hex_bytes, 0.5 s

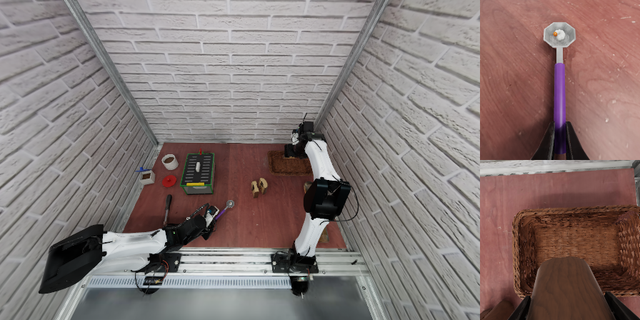R 302 621 543, 1 89 46, 100 -1 -1, 72. L -124 784 227, 48 69 54, 75 0 -66, 12. Camera 810, 1 78 62, 100 -1 0

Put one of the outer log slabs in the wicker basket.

94BA458EF76481795F4C4800800800800800800EFA
